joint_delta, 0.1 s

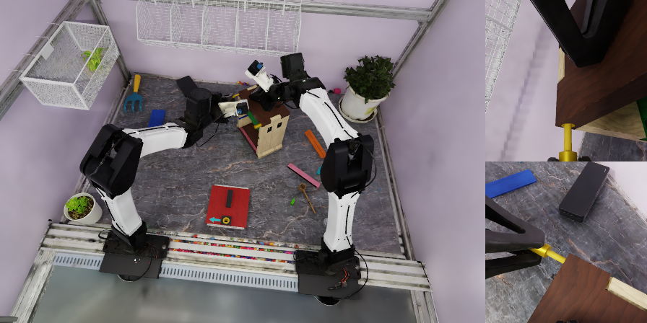R joints 21 119 111 -38 -34 -30, 482 -19 223, 35 72 -60, 90 -43 0, 0. L joints -27 103 63 26 1 65, 482 57 206, 85 -46 -25, -41 -28 -87, 11. Camera -160 -30 888, 50 3 -87, 10 -100 2

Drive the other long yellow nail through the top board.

L493518521496492497498
